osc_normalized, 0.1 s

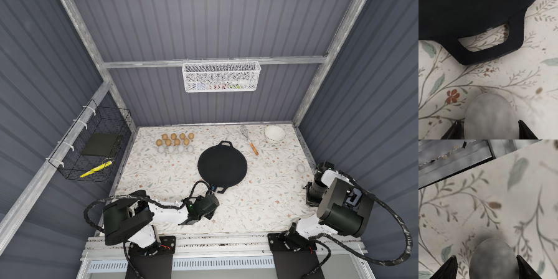R 176 -458 27, -6 -17 -98, -93 37 -1, 56. L 178 52 17, 51 -30 -80, -54 -84 -3, 54. Camera -132 45 890, 64 0 -77, -2 -100 -2

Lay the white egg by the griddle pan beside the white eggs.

[0.000, 0.000, 0.000, -0.003, 0.004, 0.001, -0.09, 0.002, 0.000, 0.004, 0.000, 0.000, 0.000, -0.04]
